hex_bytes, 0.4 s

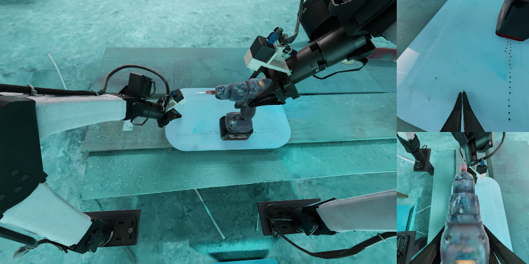R 143 276 237, -66 75 -3, -4 0 100, 54. L -71 488 301, 70 67 25, 35 -2 -94, 0. Camera 685, 2 91 42, 100 -2 0

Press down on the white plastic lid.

80C7FB7FD7EE8028090007FF800801800800800FFF
